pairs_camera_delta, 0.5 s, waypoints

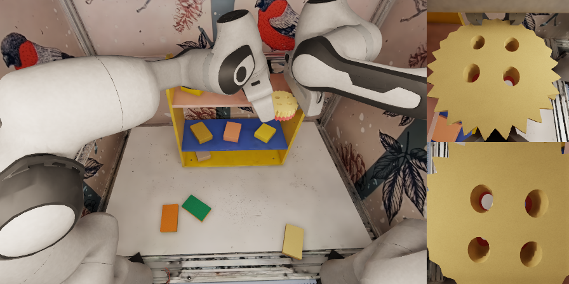R 259 -119 646, 11 63 77, -10 -76 64, 0. L 153 -107 641, 40 56 72, 9 76 -64, 0. Camera 894, -1 -64 -77

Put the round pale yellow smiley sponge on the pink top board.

R: position x=+4 y=-54 z=+38 rotation rx=-0.1 ry=+2.2 rz=+1.6 | L: position x=+16 y=-60 z=+43 rotation rx=+0.1 ry=+2.2 rz=+1.5
